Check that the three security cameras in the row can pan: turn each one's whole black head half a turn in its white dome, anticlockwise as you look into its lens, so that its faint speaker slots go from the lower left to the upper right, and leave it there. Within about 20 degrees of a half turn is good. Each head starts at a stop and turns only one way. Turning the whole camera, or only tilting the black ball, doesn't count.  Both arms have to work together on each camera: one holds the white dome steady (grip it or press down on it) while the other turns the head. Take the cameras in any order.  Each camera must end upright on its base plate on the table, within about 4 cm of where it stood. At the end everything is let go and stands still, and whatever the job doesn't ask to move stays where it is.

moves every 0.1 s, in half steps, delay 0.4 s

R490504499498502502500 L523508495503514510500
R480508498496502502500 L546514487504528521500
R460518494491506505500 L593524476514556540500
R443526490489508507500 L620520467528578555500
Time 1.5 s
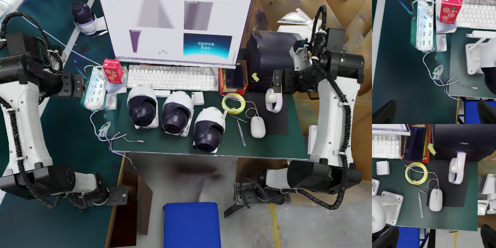C562 R590648364497587549600502501094 L412650361498588548600500503094

R437530487487512509500 L629518464541588563500
R441526485487516509500 L618516473549588562500
R443522484489518507500 L608516486556582561500
R443526484487518505500 L608518492560578557500
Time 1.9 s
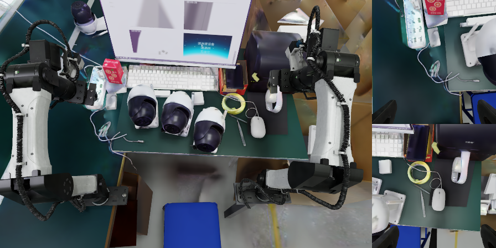C562 R584650364495588546600504502094 L427658357499588547596513476094

R442532481485518504500 L614518489566572554500
R442532483485520504500 L618516485573568550500
R440536483485522504500 L627512478580560543500
R438540483484522502500 L632508475585552536500
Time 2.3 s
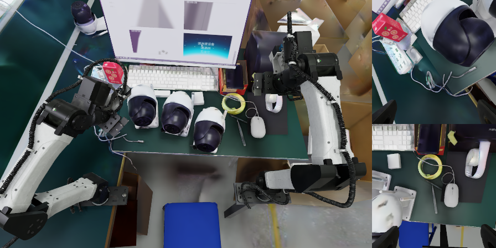C562 R572654363493591541600507500094 L450667348505579562561546436094

R436540483486522502500 L637502467586538522500
R435540485486524502500 L641500460583526511500
R435538485488526501500 L638494457575510492500
R435538489490526501500 L632490455567500473500
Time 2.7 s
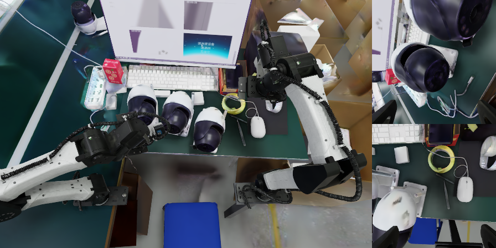C562 R560659360493593536600509496094 L471678339519560578512577437094

R441536489492526499500 L623482464554488454500
R447534492494526499500 L614482469541480438500
R453532493496524500500 L605478478527474423500
R455530493496522500500 L603474483516472411500
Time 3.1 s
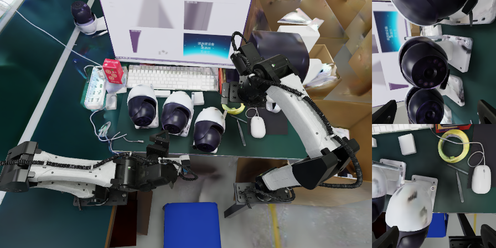C562 R548664357494595529599510490094 L494687329531533589491594468094

R464528494496520498500 L594460490507472406500
R470526495498518496500 L581456493501474405500
R482518498500514496500 L553458496497480421500
R490514497500512496500 L532468498497484439500
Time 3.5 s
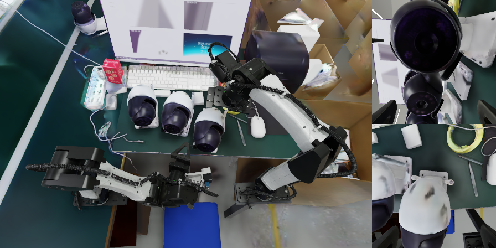C562 R538669355495596526598510483094 L512694325530511595510598485094

R498510500500510496500 L514474498498490462500
R502510500499508494500 L508480499499492476500
R504510500499506494500 L504486498500496486500
R506508499499504494500 L506488499499496490500
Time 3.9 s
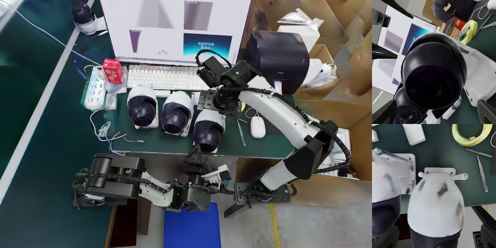C562 R534672354496597526597510478094 L522692324523501597545588488094

R506506499501504494500 L506492497499498494500
R506504499501502494500 L506494497
R506504499 L506496499
R504504498 L504500498
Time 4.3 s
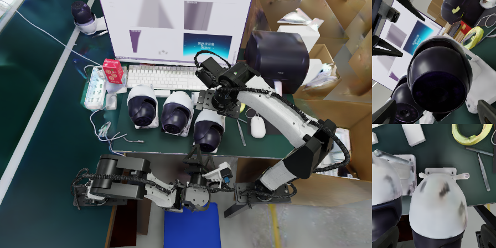C562 R533672354496597526596510476094 L523690324521500598553584489094

R504504496
R502504496
R502502496
hold
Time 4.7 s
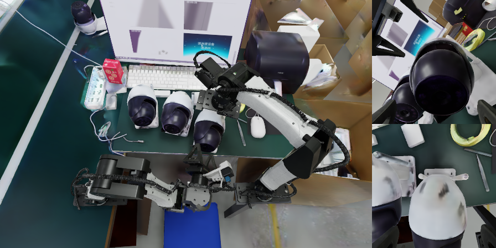C562 R533672355498596527596509475094 L523689324520500598555583489094

hold
hold
hold
R498510496 L501500506
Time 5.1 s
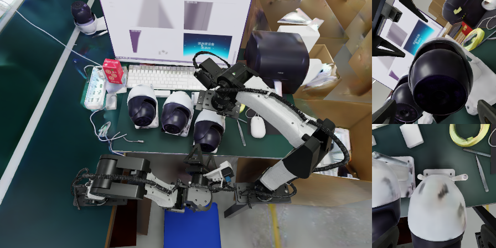C562 R534673355499596527596508475094 L523690324520500598554583489094

R495522491 L502502514
R493528489 L502502520
R489524493 L503504525
R488514499505502507500 L503504528
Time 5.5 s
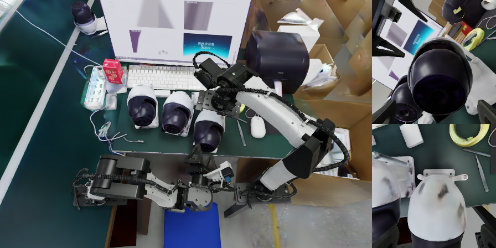C562 R534673354499597526596508475094 L523690324520500598554583489094

R488506503507504509500 L505506531
R490498503507502509500 L505506523
R493496505507502509500 L506504521
R495498506507502507500 L506502521
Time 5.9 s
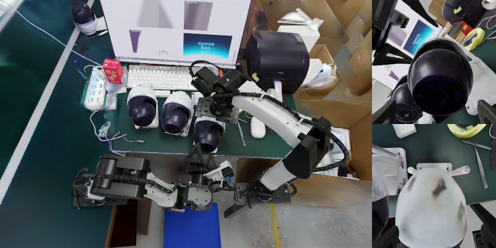C562 R533680352502597522597503475094 L523690325520500598554583489094

R497498506507502507500 L505502523
R499498506506500505500 L505502525498504500500
R502496504506500505500 L507504523
R504498504 L508504521
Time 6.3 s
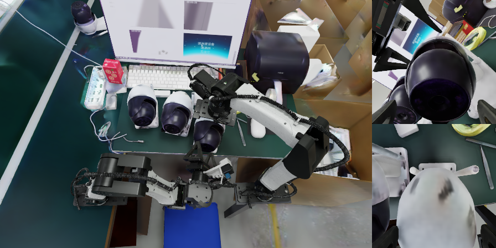C562 R532682352501597524597505475094 L523690327519500598555583489094

R504498502504500502491 L506500521
R504500502504500502491 L506500519
R504500502502500502492 L504500519
R504500500 L504498515
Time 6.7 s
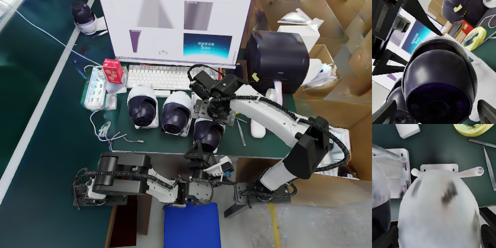C562 R532683353500597525596507474094 L524691329520501598554583488094

R504500500 L504500515
R504500500 L503500512
R504500500 L503500512
L503500510
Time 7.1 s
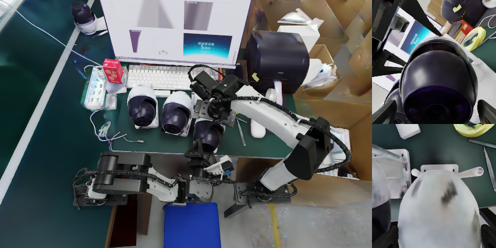C562 R532683352500597525596507475094 L524691330520501598554583488094

L501500506
L502498504
hold
hold
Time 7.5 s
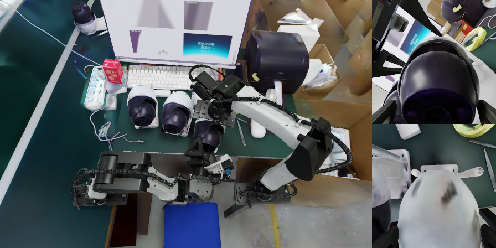C562 R532683352499597526596508475094 L524691331521501598554583487094

hold
R500512500 L500500502500500498491
R500524500 L500502504500500498491
R498524500 L500500504497500488482
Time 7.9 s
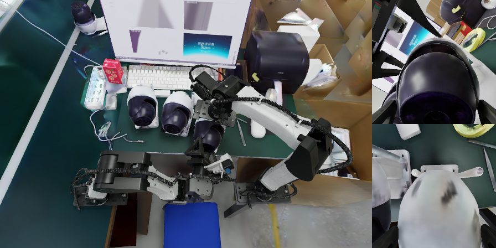C562 R532683352499597526596508475094 L525691331522501598554583487094

R496524500 L498500504496498479491
R496524500494498497490 L496502504489496451491
R496524500494498497490 L496502504484496428491
R496524500494498497490 L496502504478496393490
R494524499494498497490 L496502504473494368490
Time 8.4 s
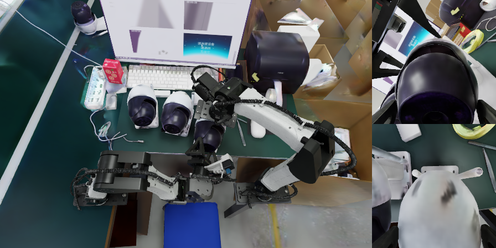C562 R533683352498596528596510474093 L525691331523501597556582486092

R494524501494498497490 L496502504467494349490
R494524501494498497490 L496502504464494339490
R494524499494498497490 L496502504464494335490
R494524499494498497490 L496502504464494335490
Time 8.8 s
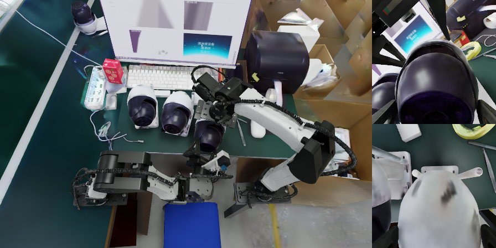C562 R533683352498596528596510474093 L525691331523501597583552480092

R494524499494498497490 L496502504465494333490
R494524499494498497490 L496502504463494331490
R494524499494498497490 L496502504463494331490
R494524499494496497490 L496502504463496331490
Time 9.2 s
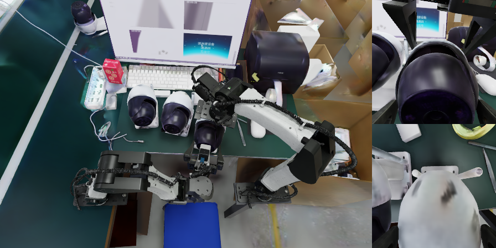C562 R533683352498596528596510474093 L525691331522502598595475479092

R494524499494496497490 L496502504464496335490
R494524499492496497490 L498502504464496335490
R494526499492496497490 L498502504469496362490
R494526499492496497490 L498502504476498389490
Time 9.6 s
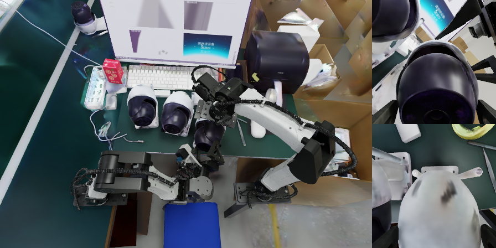C562 R533683352498596529596510473093 L525692331521502598547412492091

R494526499492496497490 L497500506486498430490
R494526499492496497490 L497500506491498459490
R494526499492496497490 L498500504495498477514
R494526499492496497490 L496500504497498488505
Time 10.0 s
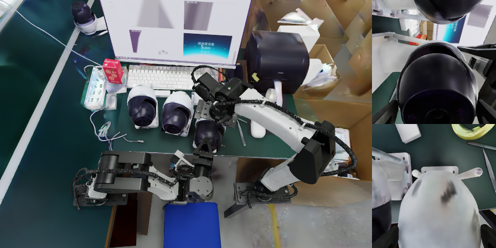C562 R533683352498596529596510473093 L525692331521503598479403508090

R494526499492496497490 L496500504499498494500
R494524499492496497490
R494526499492496497490
R494524499492496497490
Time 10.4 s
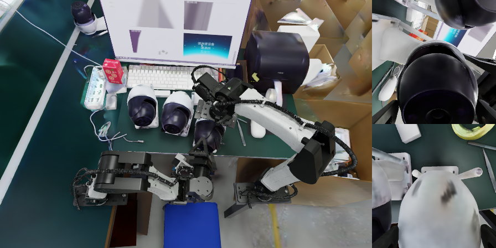C562 R533683352498596529596510473093 L525692331521503598463408511093

R494526499492496497490
R494526499492496497490
R494526499492496497490
R494524499492496497490
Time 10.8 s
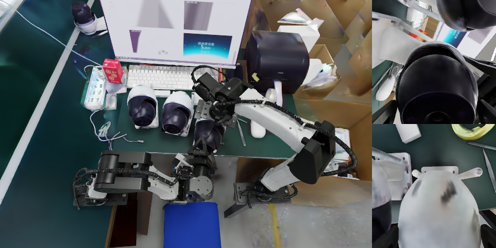C562 R533683352498596529596510473093 L525692331521503598461408511093

R494526499492496497490
R494526499492496497490
R494526499492496497490
R494526499492496497490
R494526499492496497490
R496518500492496497490 L498500498
R498512500492496497490 L498500496
R498508498492496497514 L499500494
R500502498492496497500 L497500490
R498496500492496497500 L496500485
R498488500494496497500 L494500481
R498480498494498497500 L493500475502498502500
R500470496 L491500469
R503458492 L492500461502498500500
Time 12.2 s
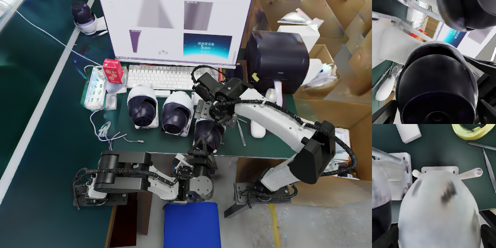C562 R533683353498596529596510474093 L525692331521503598461408511093

R501450492 L491502459
R498448496498498498500 L481504454504502519500
R496448498 L471508450508506537500
R489450505498496496500 L449506456518510574500
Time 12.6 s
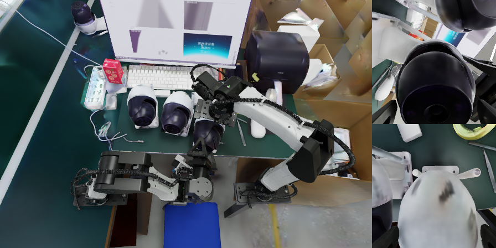C562 R532681353498596528596509475093 L525691329520502598460409510093

R483450512501494494500 L434498464525510603500
R474460519501494494500 L426490482530508624500
R467468522502494496500 L428486492535504633500
R459478524502498498500 L429488502536502641500
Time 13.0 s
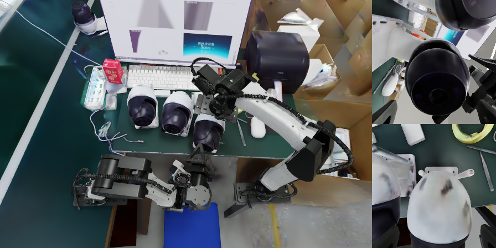C562 R531674353497596528596510475093 L521693323523502597472404509093

R455482527502500502500 L431496506540500647500
R448484530501502506500 L436490515538498647500
R444488532503504508500 L441488522538496645500
R440492529501506510500 L450486531536494645500
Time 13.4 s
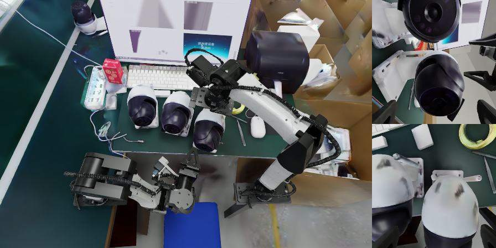C562 R526670357497596529597510477093 L509692323524502597530405494093

R436494529501508512500 L454486537534492647500
R434496529502506514500 L463486540532492646500
R434498529503506512500 L471488539528494646500
R437500527503502510500 L481494540526496648500
